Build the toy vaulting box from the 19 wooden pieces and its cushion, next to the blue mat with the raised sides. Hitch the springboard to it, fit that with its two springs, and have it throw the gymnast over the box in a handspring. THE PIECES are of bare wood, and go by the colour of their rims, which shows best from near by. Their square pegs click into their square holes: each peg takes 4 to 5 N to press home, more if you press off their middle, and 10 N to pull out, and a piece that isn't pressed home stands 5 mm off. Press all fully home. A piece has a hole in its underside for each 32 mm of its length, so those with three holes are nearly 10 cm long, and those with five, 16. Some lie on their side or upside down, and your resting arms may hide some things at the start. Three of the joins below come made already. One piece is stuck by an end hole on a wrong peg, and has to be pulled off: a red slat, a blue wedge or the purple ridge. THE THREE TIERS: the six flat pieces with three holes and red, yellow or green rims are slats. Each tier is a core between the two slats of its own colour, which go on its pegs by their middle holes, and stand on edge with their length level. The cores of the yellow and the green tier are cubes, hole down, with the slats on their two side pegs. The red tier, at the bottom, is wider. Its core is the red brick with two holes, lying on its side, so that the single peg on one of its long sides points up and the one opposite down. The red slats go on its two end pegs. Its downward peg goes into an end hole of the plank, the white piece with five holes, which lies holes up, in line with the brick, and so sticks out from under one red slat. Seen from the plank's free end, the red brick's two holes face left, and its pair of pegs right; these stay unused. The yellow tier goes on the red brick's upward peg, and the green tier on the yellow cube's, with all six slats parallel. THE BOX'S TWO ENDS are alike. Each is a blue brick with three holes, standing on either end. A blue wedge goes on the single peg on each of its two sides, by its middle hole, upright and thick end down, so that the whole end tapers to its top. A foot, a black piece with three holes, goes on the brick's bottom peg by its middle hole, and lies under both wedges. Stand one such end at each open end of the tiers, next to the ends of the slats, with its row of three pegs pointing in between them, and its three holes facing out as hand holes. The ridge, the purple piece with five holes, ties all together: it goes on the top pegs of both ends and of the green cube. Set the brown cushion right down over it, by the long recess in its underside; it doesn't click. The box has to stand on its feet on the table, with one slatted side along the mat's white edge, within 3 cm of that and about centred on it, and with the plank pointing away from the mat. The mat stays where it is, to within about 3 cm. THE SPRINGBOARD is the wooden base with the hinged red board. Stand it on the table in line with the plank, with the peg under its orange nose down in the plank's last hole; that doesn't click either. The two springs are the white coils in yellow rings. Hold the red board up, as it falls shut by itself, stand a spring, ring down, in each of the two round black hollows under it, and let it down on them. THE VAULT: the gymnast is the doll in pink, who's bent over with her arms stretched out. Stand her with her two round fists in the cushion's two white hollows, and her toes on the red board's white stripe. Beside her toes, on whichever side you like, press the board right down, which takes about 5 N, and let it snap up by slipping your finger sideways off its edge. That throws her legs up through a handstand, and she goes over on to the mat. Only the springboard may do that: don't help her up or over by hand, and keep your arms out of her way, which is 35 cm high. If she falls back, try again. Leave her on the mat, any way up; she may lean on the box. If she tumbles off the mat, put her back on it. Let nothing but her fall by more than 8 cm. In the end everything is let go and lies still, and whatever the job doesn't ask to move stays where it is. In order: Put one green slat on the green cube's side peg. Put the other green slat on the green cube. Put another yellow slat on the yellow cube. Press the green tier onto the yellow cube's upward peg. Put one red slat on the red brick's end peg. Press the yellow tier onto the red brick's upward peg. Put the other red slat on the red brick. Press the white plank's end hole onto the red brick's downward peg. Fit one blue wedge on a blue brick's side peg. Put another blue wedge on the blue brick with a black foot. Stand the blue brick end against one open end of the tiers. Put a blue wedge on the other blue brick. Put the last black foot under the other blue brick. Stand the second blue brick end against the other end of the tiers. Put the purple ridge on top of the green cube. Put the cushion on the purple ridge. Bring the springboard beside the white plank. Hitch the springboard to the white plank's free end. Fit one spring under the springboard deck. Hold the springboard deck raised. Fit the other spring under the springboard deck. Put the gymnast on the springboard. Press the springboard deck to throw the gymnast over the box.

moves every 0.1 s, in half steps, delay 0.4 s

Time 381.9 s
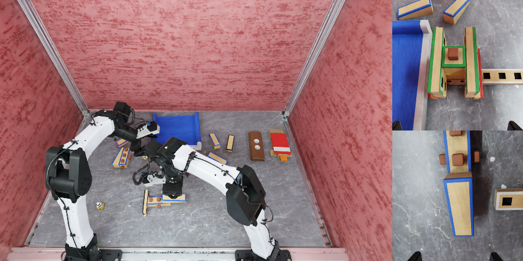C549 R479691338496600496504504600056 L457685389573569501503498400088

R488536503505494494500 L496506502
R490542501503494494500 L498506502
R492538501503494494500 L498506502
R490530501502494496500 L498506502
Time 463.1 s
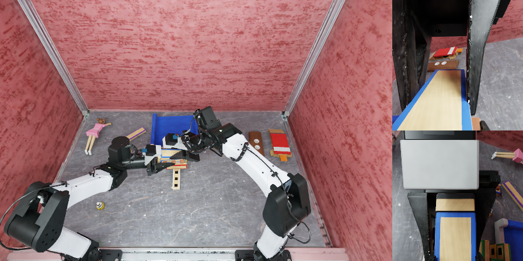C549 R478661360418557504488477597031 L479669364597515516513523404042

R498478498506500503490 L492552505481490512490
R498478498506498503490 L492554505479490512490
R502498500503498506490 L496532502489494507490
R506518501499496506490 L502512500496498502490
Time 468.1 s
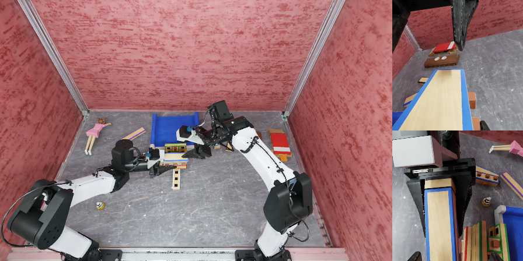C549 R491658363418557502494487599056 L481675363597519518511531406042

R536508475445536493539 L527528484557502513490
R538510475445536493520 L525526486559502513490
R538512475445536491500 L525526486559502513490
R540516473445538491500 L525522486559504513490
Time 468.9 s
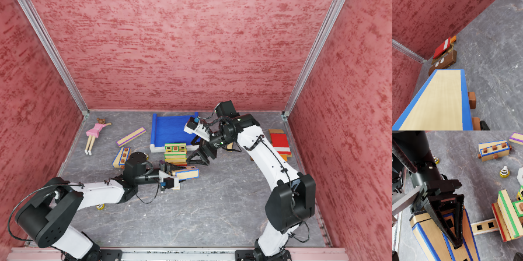C549 R495659360420560498521531593095 L491684354595525520496572431042

R534516477463526489500 L515512491537500507490
R532514479471520490500 L511510491527502506490
R532514479473518490500 L507508493524500504490
R532514479475518490500 L508504495524500504490
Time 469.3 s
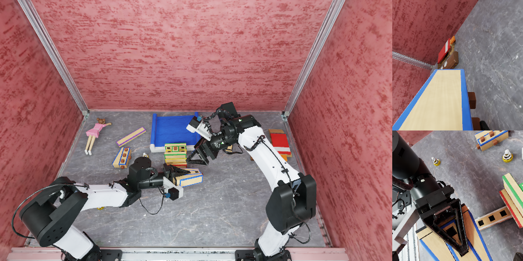C549 R496660359421561497533546583095 L493686352594526523490584447042

R534516479473520490500 L509506491524500504490
R534518479473520490500 L511508489524502504490
R534516479475518490500 L509508491522500504490
R530512479481514490500 L506504496516500501490
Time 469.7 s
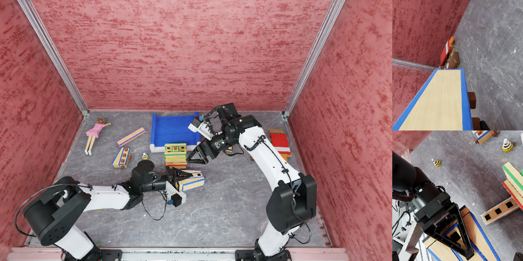C549 R497660359422562496539554575095 L495688351593526524486590458042

R529510481487510491500 L502500498512498499490
R529510481489508493500 L500496500508498497490
R527508482491506493500
R527510482493506493500
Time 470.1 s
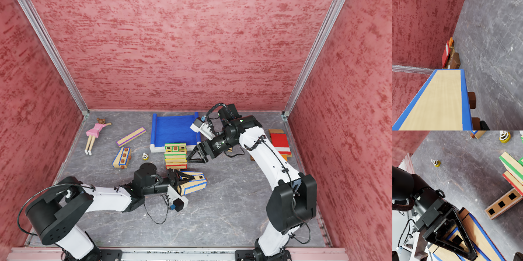C549 R498661358422562495544560567095 L497689349593527525482593467042

R527508482493506493500
R527508482493506493500
R527508484493506493500
R527508484495506492500
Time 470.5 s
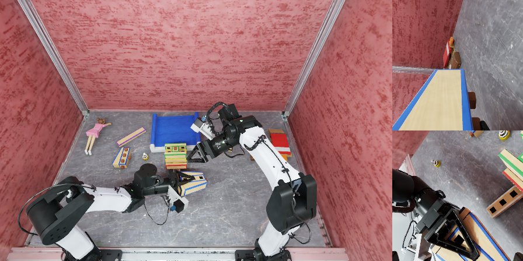C549 R498661358422562495545561566095 L497689349593527526481593469042

R527508484495506492500
R527508484495504492500
R527508484495504492500
R527508484495504492500
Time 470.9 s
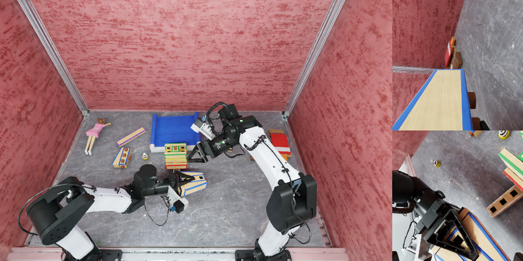C549 R498661358422562495545561565095 L497689349593526526482594471042

R527510484495504492500
R527508484495504492500
R527508484495504492500
R527508484495504492500
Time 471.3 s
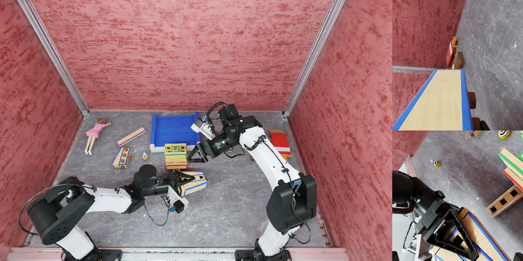C549 R498661358422563495545561565095 L497688349593525527483594471042

R527508484495504492500
R527508484495504492500
R523508484497504492500
R515508489
R507506493
R504506498
R504506500
R504506500
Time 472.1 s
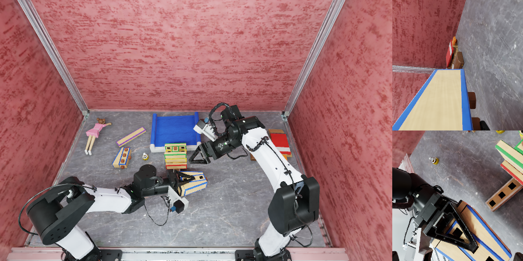C549 R500661356424564495548562563095 L497688349593525527483594470042

R508508497488508497500 L509510491514502505490
R512512495474518496500 L517516485529506510490
R515516493463528493500 L519518482537506513490
R515520491455532492500 L515510489539504511490
R515520491453534490500 L510498497535502507490
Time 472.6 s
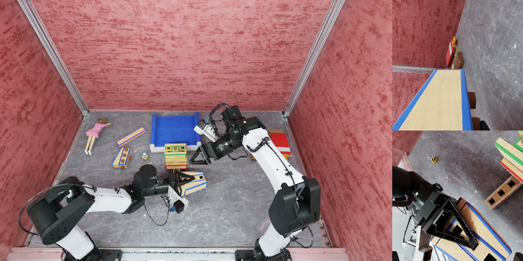C549 R501662356424565495549561562095 L497689349593525527483594471042

R515518491453536490500 L506492501528500504490
R517520490451538490500 L503490506520500500490
R517522490451538490500 L501492506516500499490
R517520490451538490500 L501492506512500499490
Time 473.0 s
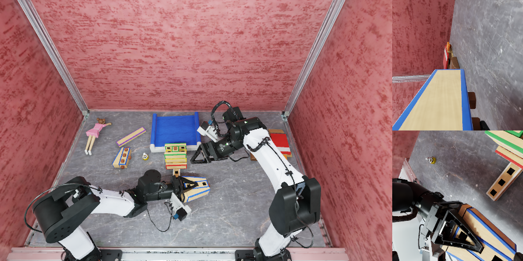C549 R502663355425566494557569544095 L500693344592528526475596484042

R517518492453538490500 L501492506510500499490
R517518490453538490500 L501490506508500499490
R517518490451538490500 L501490506508500497490
R517518490451538490500 L501490506508500497490
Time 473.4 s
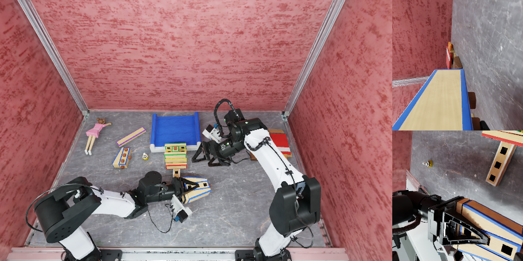C549 R504665355427567492566573517095 L500693344592528527474596489042

R517518490451538488500 L501490506508500497490
R517520490451538488500 L500490504506500497490
R517522490451538488500 L500490504506500499490
R517524490451538488500 L500490504506500499490
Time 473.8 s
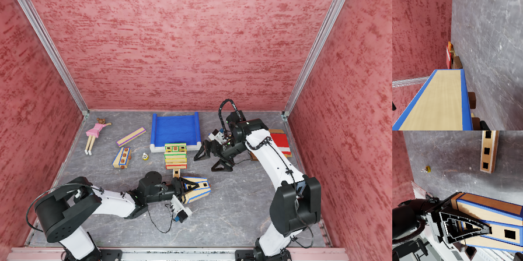C549 R506667355428568490569572490095 L500693345592528527474596490042

R517524490451538486500 L500490504506498499490
R517524489449538486500 L501490506506498499490
R517524489449538486500 L500490504506500497490
R517526489449540486500 L500490504506500497490
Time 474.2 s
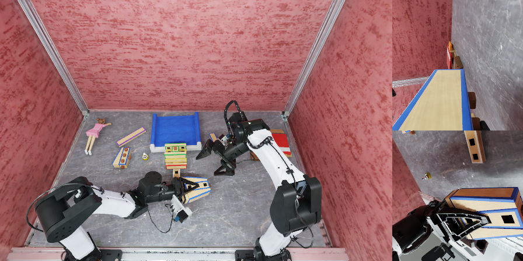C549 R508668354429569489568564463095 L500693345592528527474596490042

R517528489449540486500 L500490504506500497490
R517526489449538486500 L500490504506500497490
R517524489449538486500 L500490504506500497490
R517524489449538486500 L500490504506500497490
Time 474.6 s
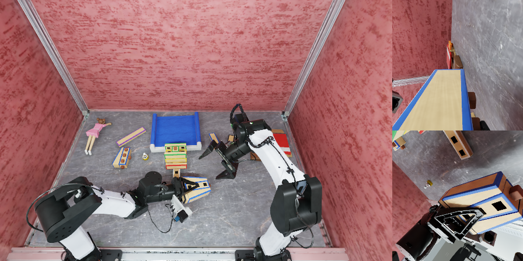C549 R511670354430570487562551440095 L500693345592528528474596490042

R517528487446540485500 L500492502
R513534483444540485500 L500492502
R509538483444540485500 L500496502
R501540484453532486500
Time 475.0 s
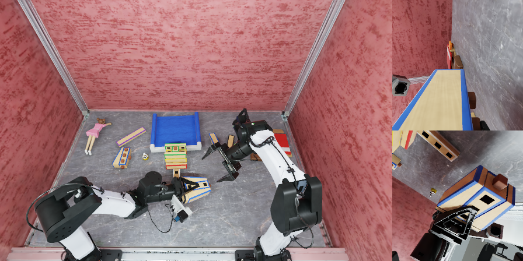C549 R513671353431571486551535421095 L500693345592527528474596491042

R495538488463524489500
R491534491473518490500
R490532495479514492500
R488530495485510493500
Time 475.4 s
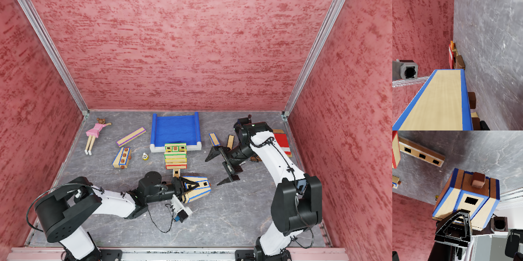C549 R514675351431571482537513408095 L501692345592526528475596492042

R488528495490506495500
R488528497492504497500
R490522497494502497500
R492516499494502497500
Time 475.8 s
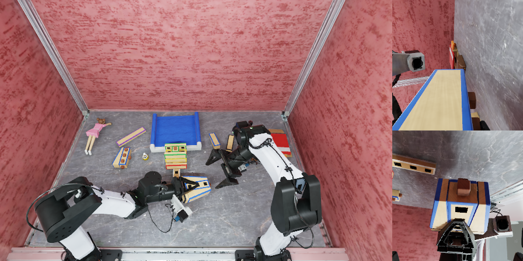C549 R513678351432571481530504405095 L501692345592526528475597493042

R494512499496502496500
R496512498496502496500
R498512496
R498510496
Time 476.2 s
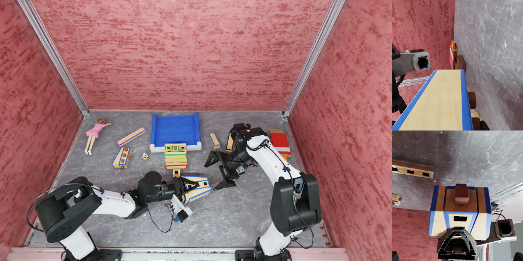C549 R512680350432571481529502404095 L501692345592526528475597493042

R499510494
R500510496
R500510496
R500510496
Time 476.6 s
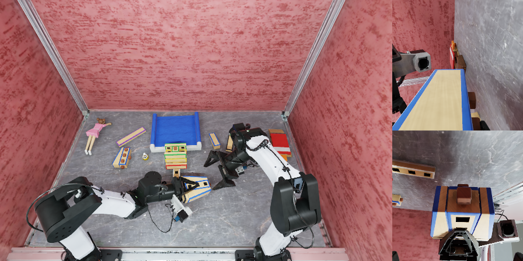C549 R512680351432571481528502404095 L501692345592526528475597493042

R499510494
R497510494
R498508496
R498506496
R500506498
R500506498
R500506498
R500506498
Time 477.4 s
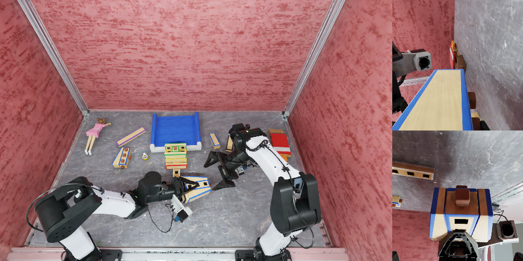C549 R512681350432571481528501404095 L501692345592526528475597493042

R500506498
R498506498
R498506498
R498504498
R500504498
R500504498
R500504498
R500504498
R498508496
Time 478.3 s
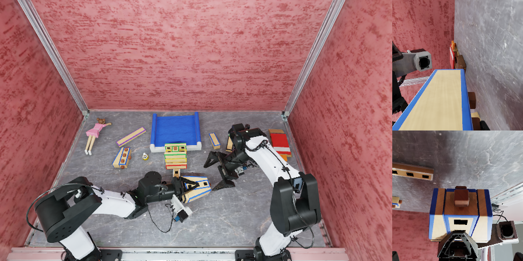C549 R512681350433571481528501404095 L501692345592526528475597493042

R494512495
R491514493
R492514495500498498500
R488514497
R486514499
R482518500
R482518500
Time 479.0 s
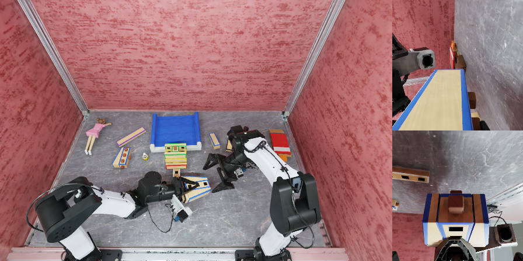C549 R511684349433572479529498404095 L501692345592526528475597493042

R486512503
R486510505
R486510505
R486512503
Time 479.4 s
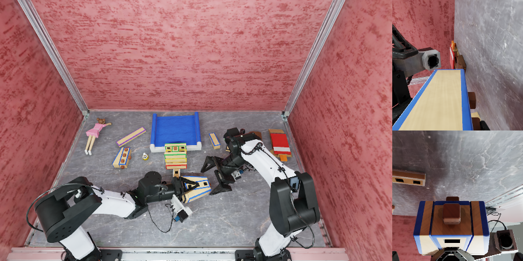C549 R508686347434572478530498405095 L501692345592526528475597493042

R490508503
R490508505
R488508503
R490508503
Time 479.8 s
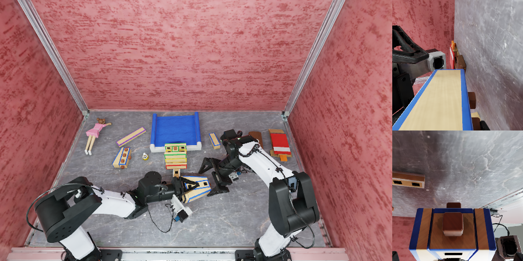C549 R506688347434572478529498404095 L501692345592526528475597493042

R492506503
R494504504
R496502504
R496502502
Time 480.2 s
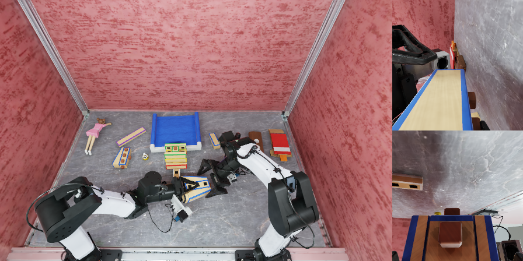C549 R505690346434572478529497404095 L501692345592526528475597493042

hold
hold
hold
R500500502502500502460
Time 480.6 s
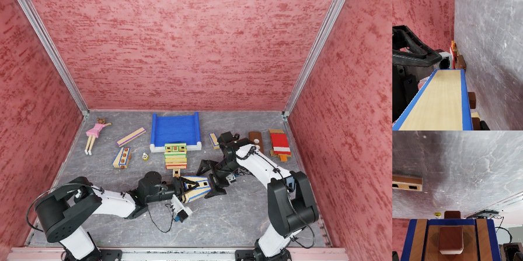C549 R505690347434572478529498404095 L501692345592526528475597493042

R500500502500500502460
R500498502500500502460
R500498500500500502460
R500498500500500502460
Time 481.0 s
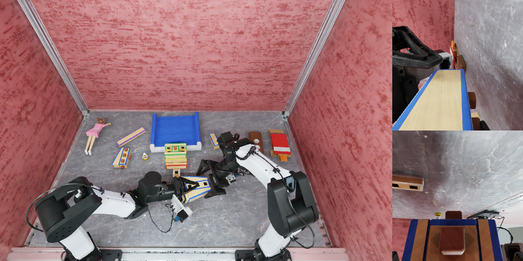C549 R504690347434572479529498404076 L501692345592526528475597493042

R500498500500500502460
hold
hold
hold
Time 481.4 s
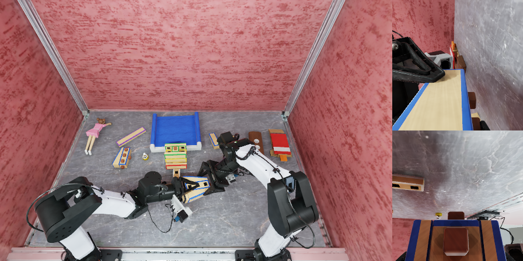C549 R504690347434572479529498404073 L501692345593526528475597493042

hold
L500498500500500500527
L500498500500500500527
L500498500500500500524
R498494502
R498494502 L498506500
R498494502 L498506498
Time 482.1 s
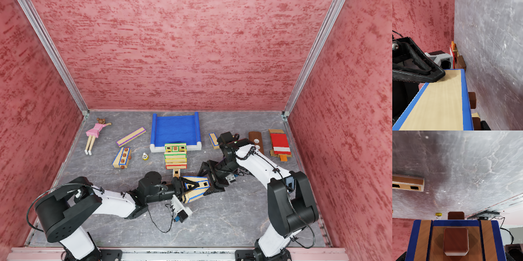C549 R504691347434572479529498404073 L501691345593525528476597494067

R496494502 L490504497
R496494502 L482500496
R496494502 L467496491
R498494502 L455496486
R498494502 L440496479497502506500
R498494502 L432496474495504506500
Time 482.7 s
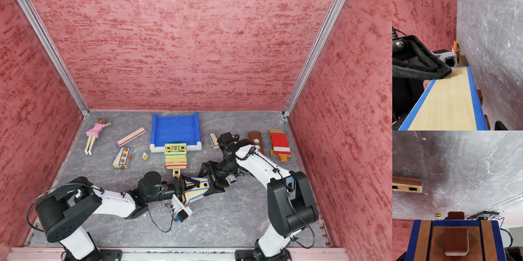C549 R504691347434572479529498404073 L501691345593524528476597494067

R498494502 L422492475495506508500
R498496502 L418488475493506509500
R498496502 L416490475493508511500
R498496502 L441512473489510511500
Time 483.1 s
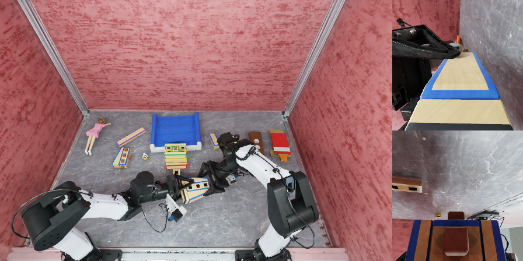C549 R504691347434572479529498404073 L492687345592523531477597494067

R500494504504498500490 L443516467485510513500
R503492506506496501490 L437520463481510514500
R505490508508494501490 L420508461481508514500
R503490508508494501490 L441512463483508511500
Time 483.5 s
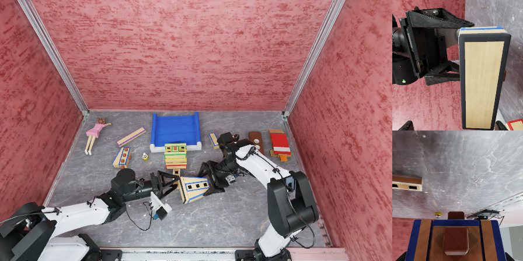C549 R504691347433571479529498404073 L480678345592520535479598498067

R509484515514488505490 L487524467477510510500
R514478521521484506490 L524528476471508509500
R520472526529476512490 L551526486474506506500
R520472526533470513490 L562518499482500502500
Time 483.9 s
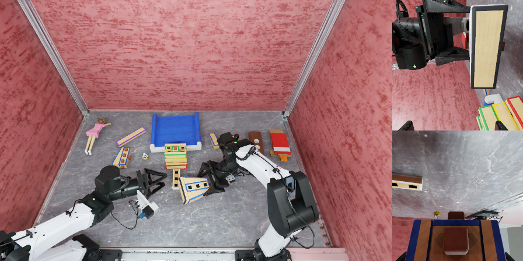C549 R504691347433571478531500405073 L469673344591521537478597498067

R513482517525474510490 L543516508488496501500
R511484515525472512490 L527508514494494499500
R511486515527468514490 L521496514498492496500
R512484519533464515490 L517492511500494496500
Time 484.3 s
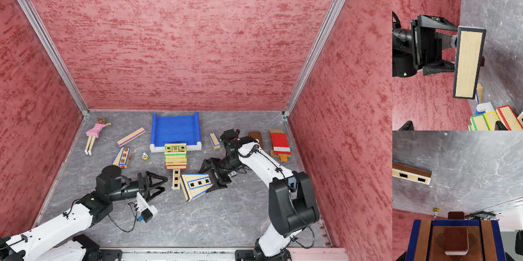C549 R507687350432572482539514409073 L475677340592528528474596489067

R508482521538462519490 L512494505
R504484520540462521490 L504494506
R500488520540462521490 L502496504
R498490520540462521490
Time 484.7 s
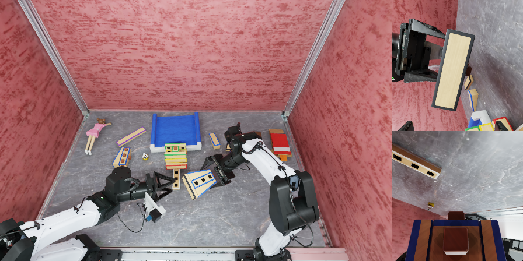C549 R510685352432572483550528418073 L479680341591529529474596487067

R494492523542462521490
R490494523544462520490
R488496523544462520490
R490496521532472517490
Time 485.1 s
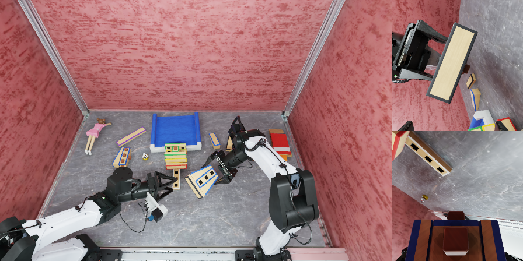C549 R511683354431571485561546435073 L480679342591527531475596488067

R488498523534472517490
R488498527538472519490
R486498529544468520490 L500506500
R486498529546466522490 L500506498
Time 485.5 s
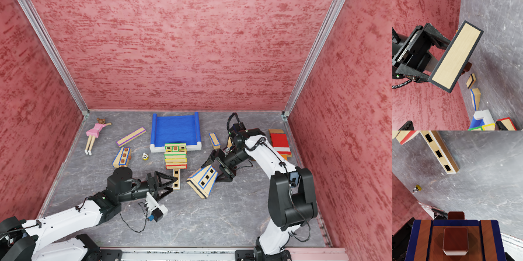C549 R511683355430569485568559456073 L480678342591527531476596487067

R488500525534476517490 L500504498
R492498519521484514490 L500504498
R493496513511492511490
R493496511505496510490
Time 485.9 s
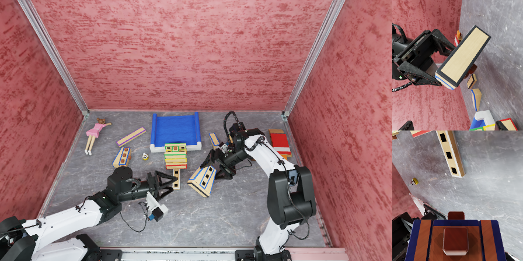C549 R510684357428568487569569478073 L480678342591527531476596487067

R493498509503498510490
R493498509501498510490
R493498509501498510490
R493498509501498510490
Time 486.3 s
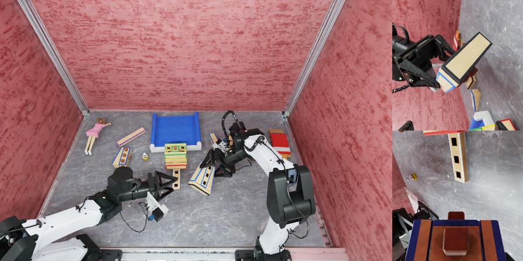C549 R510684358427568488569572488073 L480678342591528531476596487067

R493498509499500508490
R493498509499500508490
R495498508499500508490
R495498508499500508490
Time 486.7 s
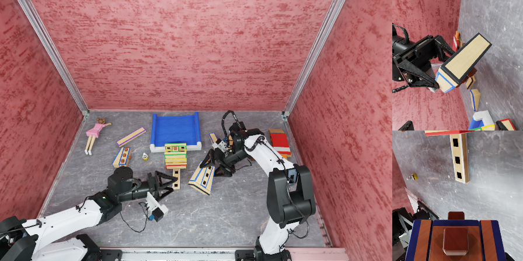C549 R510684358427567489568572489073 L480679342591528531475596486067

R493498509499500508490
R493498509499500508490
R493498507499500508490
R493498509499500508490
R493498507499500508490
R493498507499500508490
R493498509499500508490
R493498507499500508490
R493498507499500508490
R493498507499500508490
R493498507499500508490
R493498507499500508490
R495498506499500508490
R495500510513490509490
R495502514527482510490
R495504516539474511490
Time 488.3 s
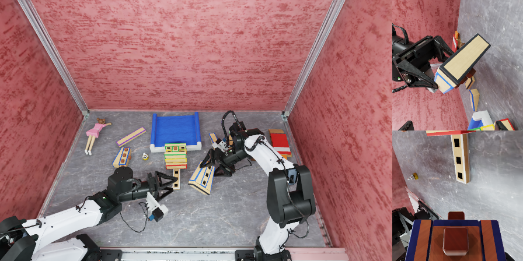C549 R509684358426566489567573489073 L480679342591528531475596486067

R494504519545470512490
R496506518547468512490
R495508516547466512490
R495510516547466512490
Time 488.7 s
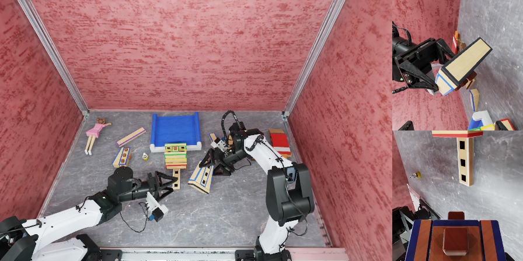C549 R509684360424564489565576499073 L480679342591528531475596486067

R495508514549466512490
R493506517551468512490
R495506514551468512490
R495508514551468512490
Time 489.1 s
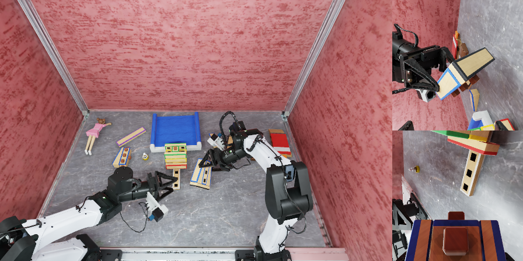C549 R508685362422562491558577526073 L480679342591528531475596486067

R495512512549468510490
R497514512549468510490
R495512510549468510490
R497512510549468510490
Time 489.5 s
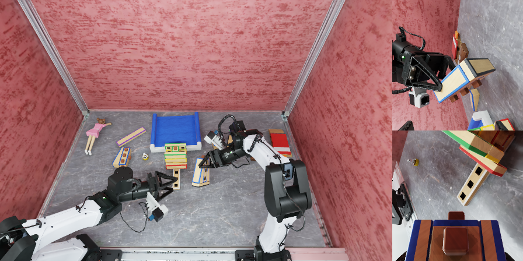C549 R508686364420560494549570553073 L480679342591528531475596486067

R497512510549470510490
R497512510549470510490
R497512510549470510490
R495510510549470510490
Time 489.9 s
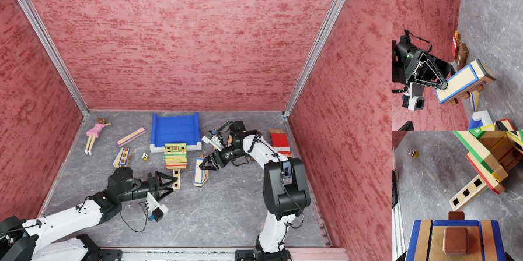C549 R507688366419558496536556574073 L480679342591528531475596486067

R495510510551470510490
R495510512551470510490
R495510516551472510490
R487514541545476508490
